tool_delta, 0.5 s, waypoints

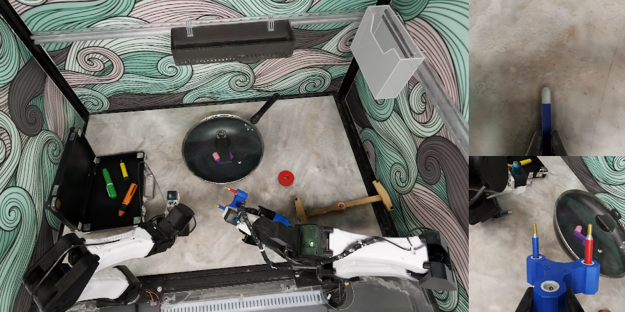R -2 768 272, -60 50 62, 46 -42 78, 24. L -223 954 319, -3 82 58, 100 1 3, 7. Camera 968, -2 86 52, 100 3 0

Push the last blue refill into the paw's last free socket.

R505491511501506492476 L515512399480478530493
